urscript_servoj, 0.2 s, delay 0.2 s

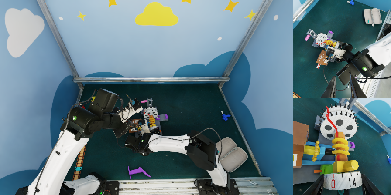R joints 73 122 86 -49 60 47, 287 20 99, 82 -29 -50, 3 -84 53, 64. L joints -30 69 96 -79 18 25, 195 127 352, 33 -56 -76, -87 -49 -1, 24. Camera -112 78 906, 63 -3 -78, -2 -100 2
servoj([1.2658, 2.1348, 1.5083, -0.8585, 1.0534, 0.8253]) # right
rq_move(75) # right
servoj([-0.5290, 1.2064, 1.6741, -1.3806, 0.3076, 0.4289]) # left
rq_move(188) # left

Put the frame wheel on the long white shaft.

servoj([1.2339, 2.0079, 1.3624, -0.6138, 0.9118, 0.7952]) # right
rq_move(189) # right
rq_move(190) # left
